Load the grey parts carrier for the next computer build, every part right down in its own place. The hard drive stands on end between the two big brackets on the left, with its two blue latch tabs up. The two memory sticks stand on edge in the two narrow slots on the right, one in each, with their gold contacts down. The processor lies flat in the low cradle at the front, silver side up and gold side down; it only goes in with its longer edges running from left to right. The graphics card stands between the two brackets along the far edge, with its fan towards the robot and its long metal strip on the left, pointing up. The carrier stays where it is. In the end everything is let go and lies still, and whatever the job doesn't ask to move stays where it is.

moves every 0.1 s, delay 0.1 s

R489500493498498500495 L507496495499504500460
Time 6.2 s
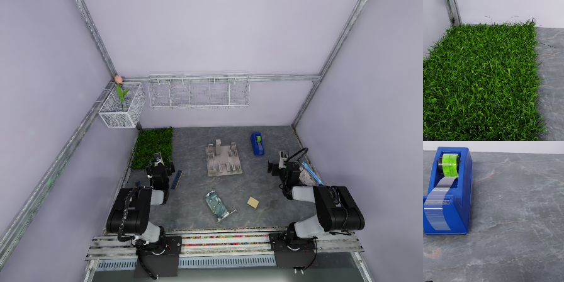C550 R595701380504541591600494498093 L427695375468528590595506532094

R478500486495496499495 L513492491499509500460
R467499478493494499500 L519487486498513499460
R464498475492494498500 L524483485498516499470
R467503473490496498500 L526486484497517500479
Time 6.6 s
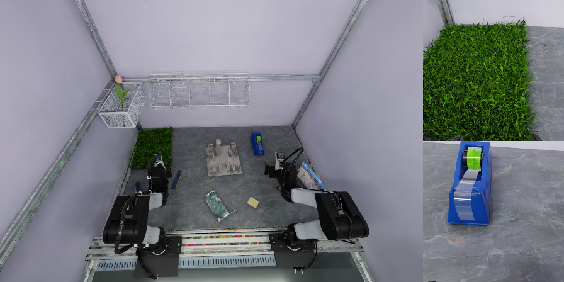C550 R585699375497544590599493507089 L430691372475528593597505524031

R469508472488497498500 L527492483495517500494
R470510471487498498500 L528496482494518501500
R472508471488498498500 L529496482493519501500
R471505473489498498500 L529495481494519501500
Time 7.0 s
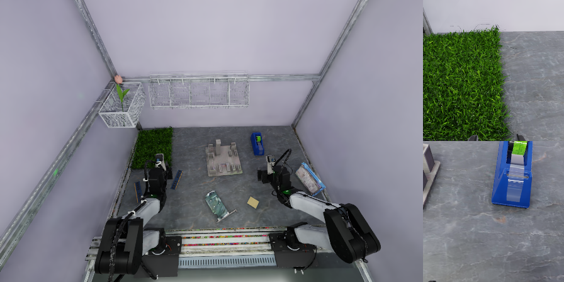C550 R573700367491552585598491515089 L436686368488529595599504511026

R471501475490498498500 L530495481494519500500
R470497478491499498500 L530494481494519500500
R470495479491499499500 L530492482494519500500
R470495478491499499500 L529488483495519500500
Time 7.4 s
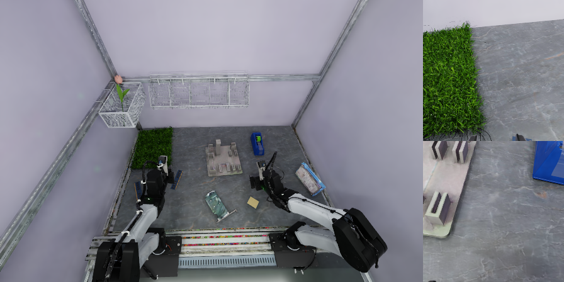C550 R562702358487562577597491524089 L444685362504534594600504495026

R471495478492499499500 L529483484497519500500
R471495477492499498500 L529480484498519500500
R470496477492499498500 L530480483498520500500
R470498478491499498500 L530480483498520500500
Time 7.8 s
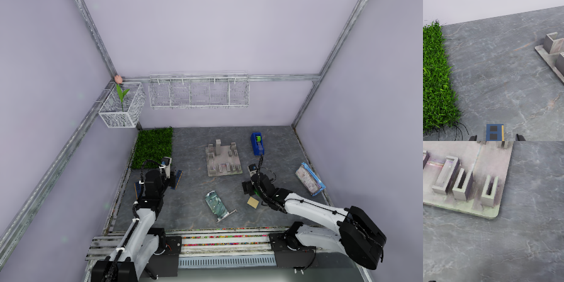C550 R550702350482568571594492532089 L451682357519538591598502478026

R470499478491499498500 L530480482498519500500
R470499478491499497500 L530480481498519500500
R470498478491499497500 L529479481498519499500
R469497477491499498500 L528479481499519499500
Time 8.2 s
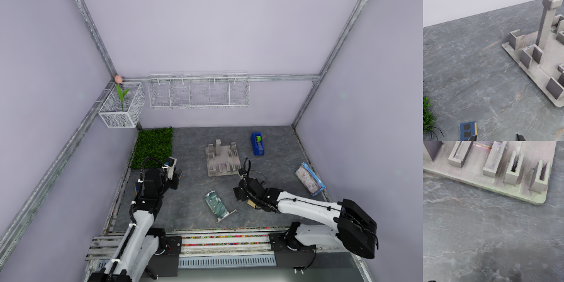C550 R536702340479576561591493540089 L460677352536541584592500460026

R469498477491498498500 L528479480499519499500
R470498477492498498500 L529478479499519499500
R469499477491497497500 L521481485500515499500
R467499476491497498500 L513485490501510500500
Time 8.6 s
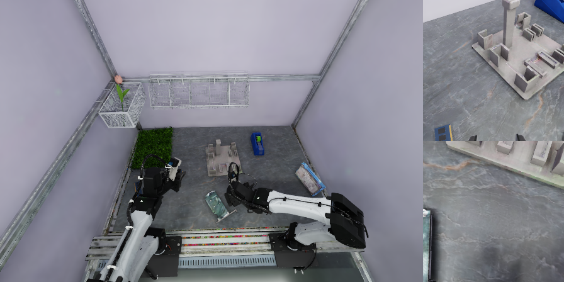C550 R526702333477581554589494546089 L467673347549543576584497447026

R468498476491497498500 L507490494502506500500
R478499482493498498500 L505490497503504500500
R483499485493499498500 L504488499504503500500
R485499487494499498500 L504487499504503500500
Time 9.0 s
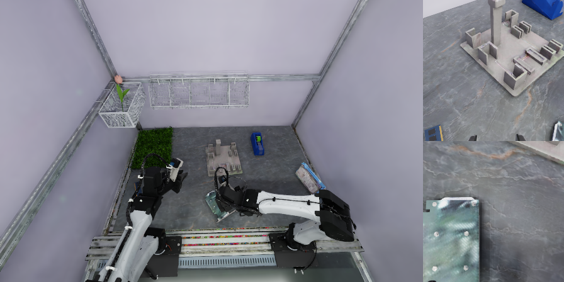C550 R517702327476585547586496550089 L468674346551544574583496444026

R484499487494498499500 L503488499504502499500
R485499488495498499500 L502490500503502499500
R488499490496499499500 L501495500
R489498492497499499500 L501498501
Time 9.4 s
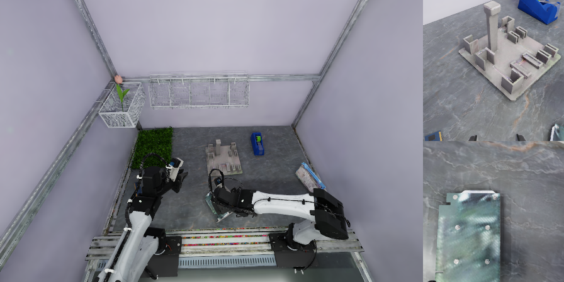C550 R513702323476587543585498552089 L469671346553542574582498442026

R490498492497499499500
R491498493497499499500
R490498493497499499500
R491498494
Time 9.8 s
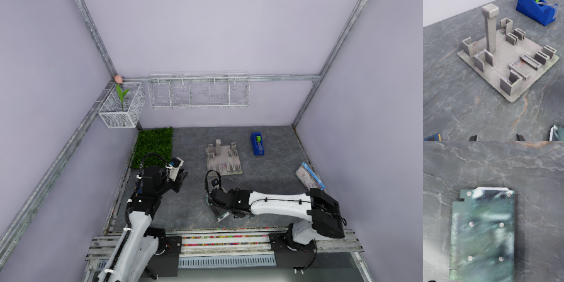C550 R510702321476588540584498554089 L469670346554541573581498442026

R493498495
R496498497
R498498498
R498498499
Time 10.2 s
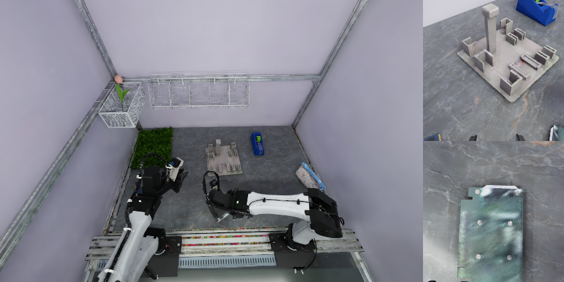C550 R509702320476589539584499554089 L469670346554541573581498442026

R497497499
R497497499
R498498499
hold
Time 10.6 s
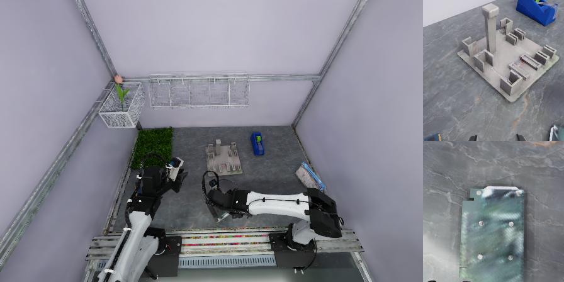C550 R508701320476589539584499554089 L469670346554541573581498442026

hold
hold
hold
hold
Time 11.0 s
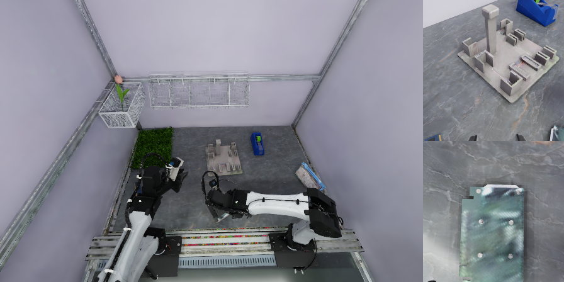C550 R508702320477589539584499554089 L469670346554541574581498442026

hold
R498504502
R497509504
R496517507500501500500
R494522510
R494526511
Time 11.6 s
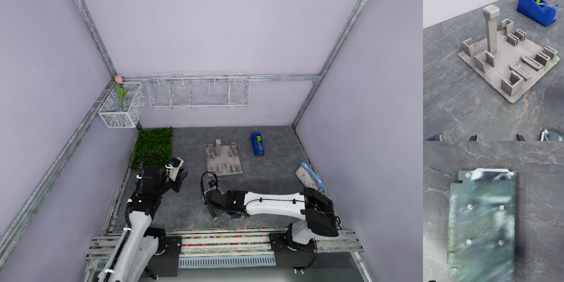C550 R507705320477590538584498554089 L469670346554541574581498442026

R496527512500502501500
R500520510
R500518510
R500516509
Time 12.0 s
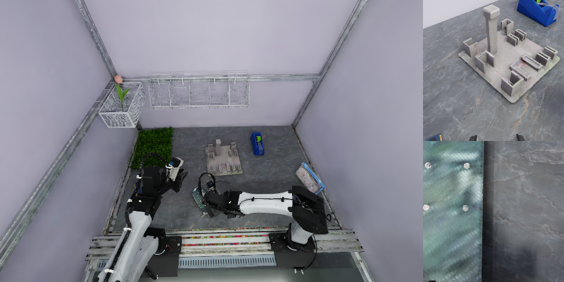C550 R505711322478590538585499553089 L469670346554541574581498442026

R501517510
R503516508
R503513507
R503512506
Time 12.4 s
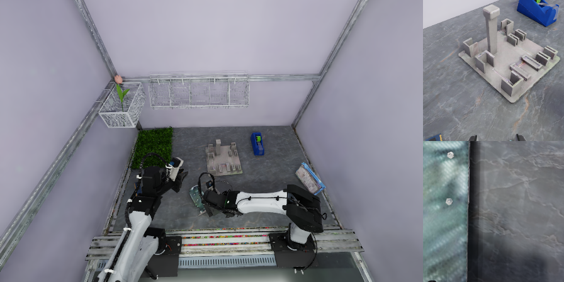C550 R504714324477589538585499552089 L469670346554541574581498442026

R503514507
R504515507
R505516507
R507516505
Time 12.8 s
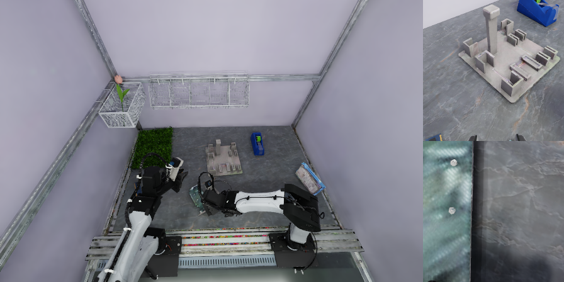C550 R502715325475589539585501552089 L469670346554541574581498442026

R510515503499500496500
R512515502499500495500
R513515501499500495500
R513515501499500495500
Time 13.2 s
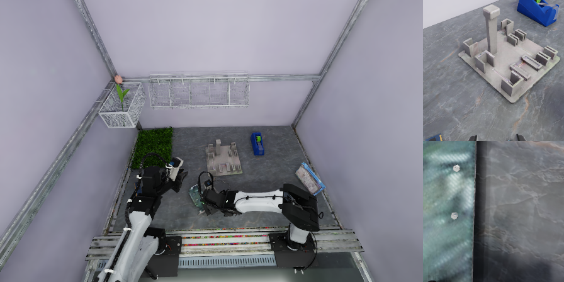C550 R501715326474588540585502552089 L469670346554541574581498442026

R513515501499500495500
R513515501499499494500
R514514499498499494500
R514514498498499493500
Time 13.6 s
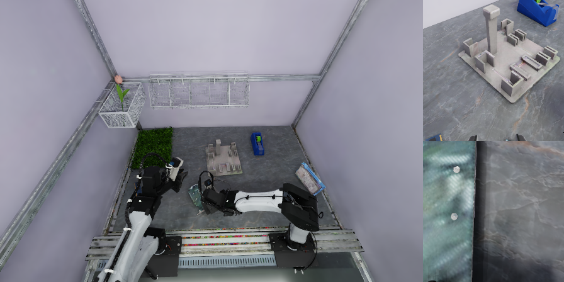C550 R500715327472587540585504552089 L469670346554541574581498442026

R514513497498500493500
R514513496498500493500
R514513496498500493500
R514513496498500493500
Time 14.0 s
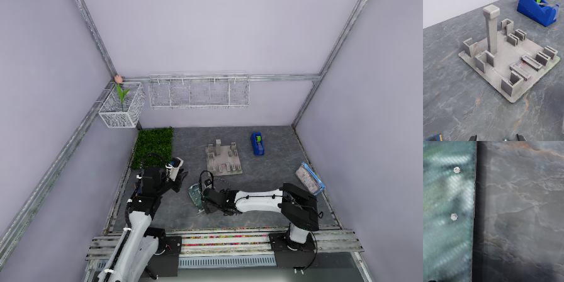C550 R500715327471587540585504552089 L469670346554541574581498442026

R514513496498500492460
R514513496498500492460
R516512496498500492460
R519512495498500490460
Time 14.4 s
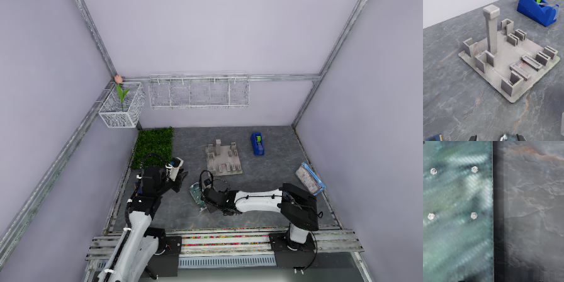C550 R498715328469586540585506553046 L469670346554541574581498442026

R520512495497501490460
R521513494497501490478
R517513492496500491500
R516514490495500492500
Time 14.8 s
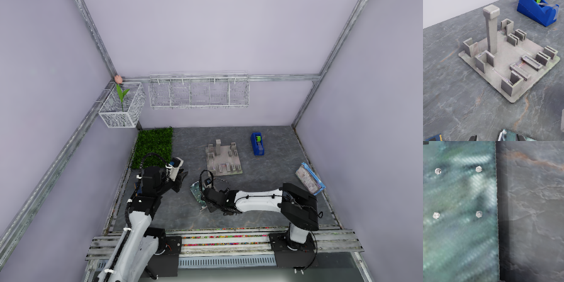C550 R499715329470585543585503552000 L469670346554541574581498442026

R516514490495500492500
R516514490495500492500
R516514490495500492500
R516514490495500492500
R516514490495500492500
R516514490495500492500
R516514490495500492500
R516514490495500492500
R516514490495500492500
R516514490495500492500
R516514490495500492500
R516514490495500492500
R516514490495500492500
R516514490495500492500
R516514490495500492500
R516514490495500492540
R516514490495500492540
R513514489494499493540
R509514485493498494540
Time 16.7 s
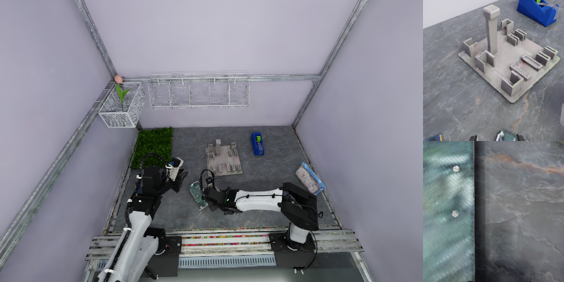C550 R501715331474585546586500550042 L469670346554541574581498442026

R508514484492498495540
R506514483492497495524
R506514482492496495507
R506514482492496495500
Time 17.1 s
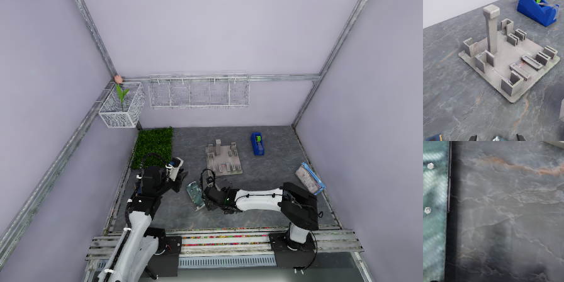C550 R502715332475585546587499549087 L469670346554541574581498442026

R506514482492496495500
R506514482492496495500
R506514482492496495500
R508506479492496495500
R510497475492496495500
R512485472492496495500
R514474470493496495500
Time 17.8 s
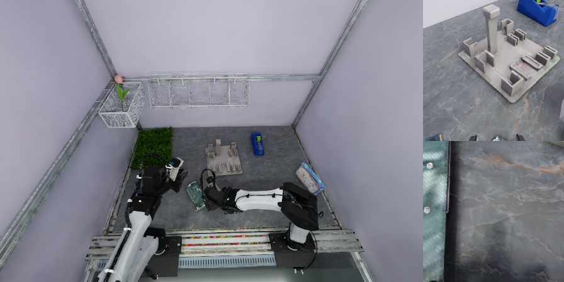C550 R503714330476586544587499549088 L469670346554541574581498442026

R511458472495497497500
R505442477497498501500
R495444486499499505500
R485450494502500511500
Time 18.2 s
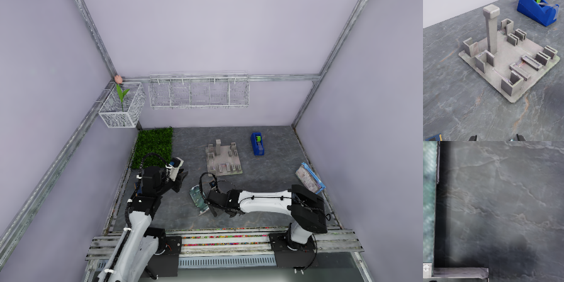C550 R511711323487592537585491552088 L469670346554541574581498442026

R482460498503501512500
R480466499503501513500
R478465500503501514500
R475465501504501515500
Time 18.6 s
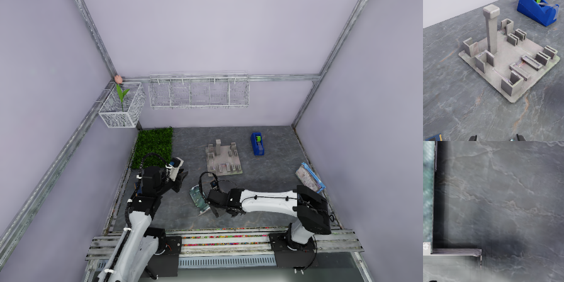C550 R513708322490593536584489553088 L469670346554541574581498442026

R477467501503501514500
R483475502503501511500
R490488502502500507500
R495498501
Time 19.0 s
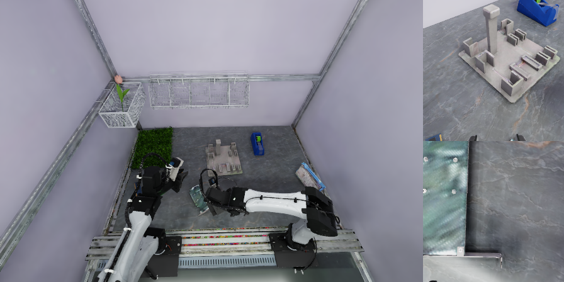C550 R508700322479590539585497552088 L469670346554541574581498442026

R498502500
R500503500
R502503500
R502503499
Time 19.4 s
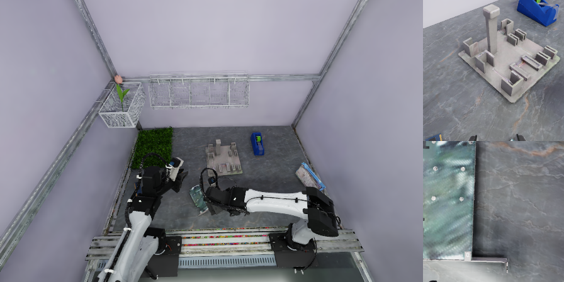C550 R506699322477589539586499552088 L469670346554541574581498442026

R503503499
R503504499
R503503499
R502502500
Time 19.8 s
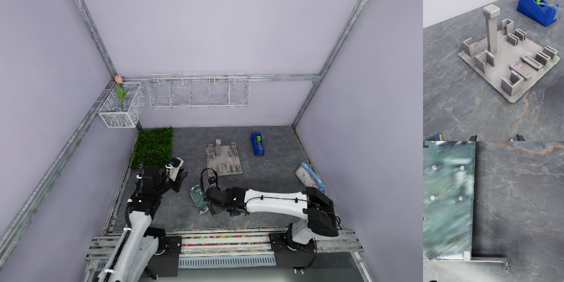C550 R507700322477589539585499552088 L469670346554541574581498442026

hold
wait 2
R486500506499501499500 L494496493
R472500511 L489492485
R462500516 L486489480
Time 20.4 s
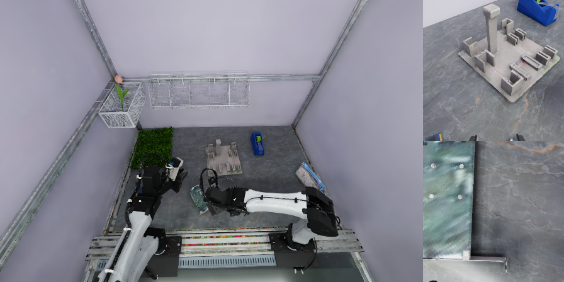C550 R505700322477589539585499552088 L468670346553541574582498443026

R469502514 L491489481
R477504511 L495489482499504501500
R481503510 L497489484500504501500
R481503510500502498500 L497488485500504501500
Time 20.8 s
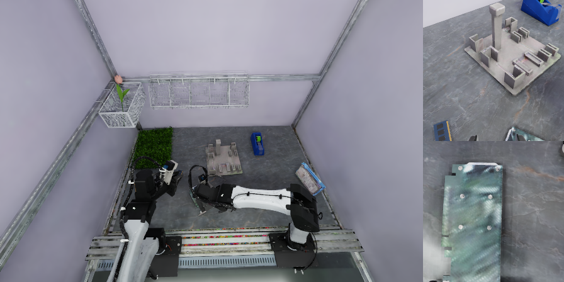C550 R493699326476589539585500552088 L463668341551541575583497445026

R484504510500502498500 L498488486501504500500
R488504509499502497500 L499488488501504500500
R490504508499502497500 L500489489501504500500
R492504508499502498500 L501489490502504501500
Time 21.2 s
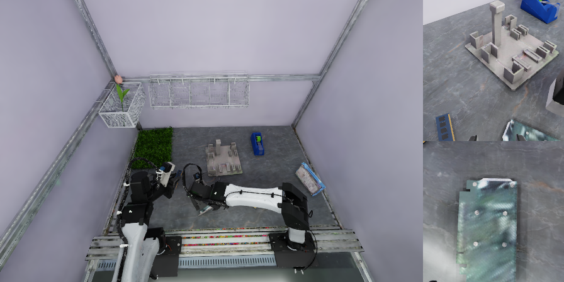C550 R489699327476589539585500552088 L462667338552542575583497445026

R493505508499502498500 L501488491502504501500
R494505508499502497500 L500488491502503500500
R492505508500502498500 L500488492502503500500
R495506507499502498500 L501488493502503500500
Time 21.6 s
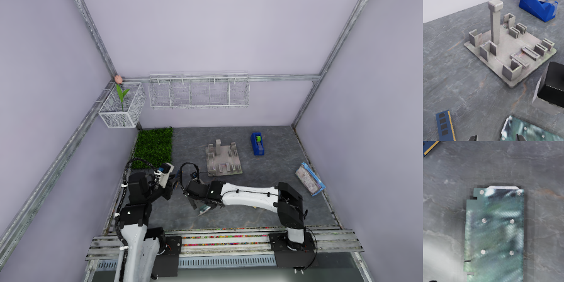C550 R486699328476589539585500552088 L461666337552542574583497444026

R499506506499502498500 L503489494503503500500
R500505506499502498500 L503489495503503500500
R500505506500502498500 L503490496503503501500
R499505506500502498500 L502491496502503501500
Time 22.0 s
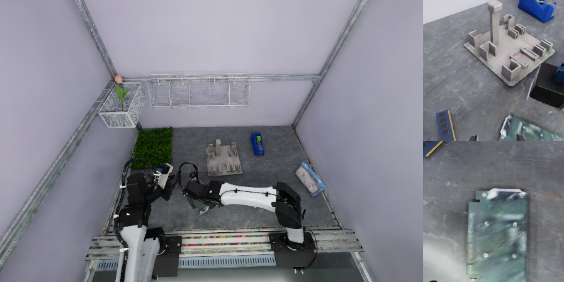C550 R485699328476589539585500552088 L461665336553542574582497443026

R500505506500502498500 L502492497
R500504505500502498500 L501495498
R502502504
R501500502
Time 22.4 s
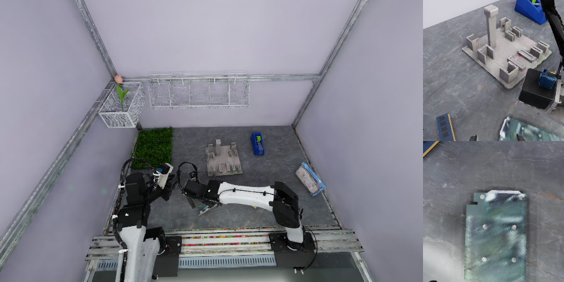C550 R485700329478590539586498552088 L461664335554541574581498442026

hold
hold
hold
R498514505
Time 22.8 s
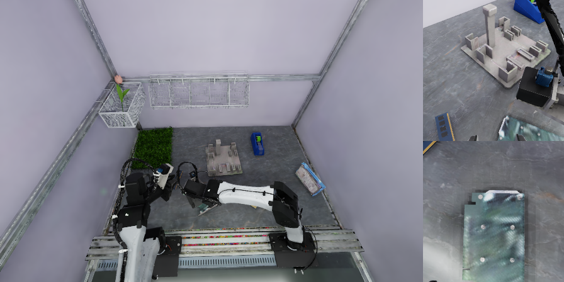C550 R485700329479590539586498551088 L461664335554541574581498441026

R497526508
R497531508
R498533508
R497528506
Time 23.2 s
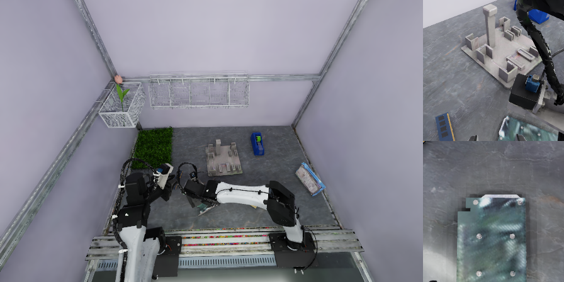C550 R484706332480590539587498550088 L461664335554541574581498441026

R495523506
R496520505501499501500
R497518504
R498517503
